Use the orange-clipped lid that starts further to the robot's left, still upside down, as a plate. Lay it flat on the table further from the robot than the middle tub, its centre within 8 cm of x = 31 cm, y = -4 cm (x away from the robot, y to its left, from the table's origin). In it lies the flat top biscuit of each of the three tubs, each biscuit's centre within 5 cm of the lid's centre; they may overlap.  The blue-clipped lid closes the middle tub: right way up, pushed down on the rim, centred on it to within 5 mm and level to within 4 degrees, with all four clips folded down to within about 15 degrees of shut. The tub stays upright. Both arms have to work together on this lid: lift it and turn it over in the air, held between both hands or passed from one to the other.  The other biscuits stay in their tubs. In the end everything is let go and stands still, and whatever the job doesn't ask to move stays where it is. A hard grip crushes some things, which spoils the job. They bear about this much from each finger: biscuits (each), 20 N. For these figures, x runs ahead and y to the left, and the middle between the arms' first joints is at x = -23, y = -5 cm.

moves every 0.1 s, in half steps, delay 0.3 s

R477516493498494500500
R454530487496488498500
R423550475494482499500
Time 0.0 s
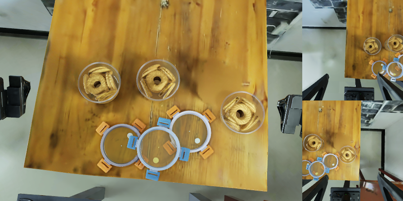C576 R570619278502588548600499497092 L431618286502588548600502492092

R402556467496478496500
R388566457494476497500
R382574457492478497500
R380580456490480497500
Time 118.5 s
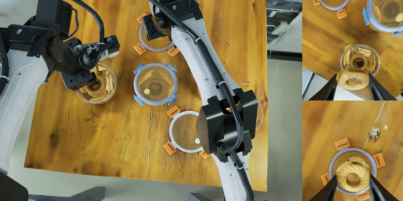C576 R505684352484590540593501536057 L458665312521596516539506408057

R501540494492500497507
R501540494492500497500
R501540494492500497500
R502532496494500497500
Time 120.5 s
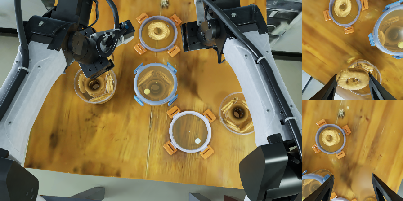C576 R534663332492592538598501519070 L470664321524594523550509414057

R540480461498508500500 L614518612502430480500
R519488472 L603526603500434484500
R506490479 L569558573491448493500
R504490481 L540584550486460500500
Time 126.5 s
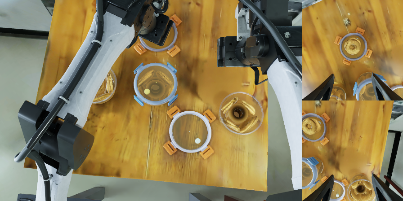C576 R551656319497593536600501506070 L497660338517592534589500455070

L500510504
L500508502
L500508502
L500508502
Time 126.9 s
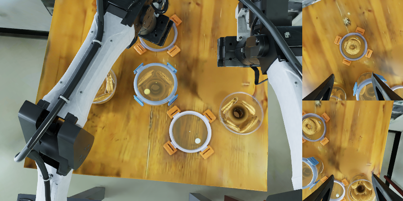C576 R551656319497593536600501506070 L497661338517592534589500455070

L500508502
L500506502
hold
hold
hold
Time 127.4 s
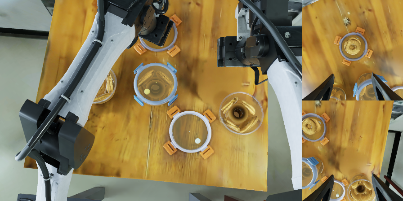C576 R551656319497593536600501506070 L497662338517593534589500455070

hold
hold
hold
hold
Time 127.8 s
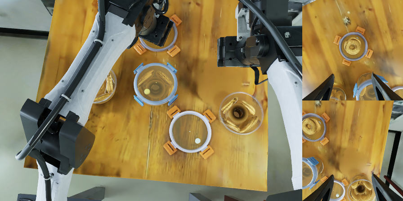C576 R551656319497593536600501506070 L497662338517593534589500455070

hold
hold
hold
hold
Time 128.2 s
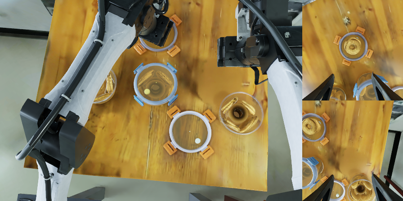C576 R551656319497593536600501506070 L497662338517593534589500455070

hold
hold
hold
hold
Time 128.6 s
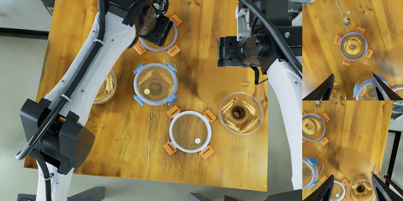C576 R551656319497593536600501506070 L497662338517593534589500455070

done
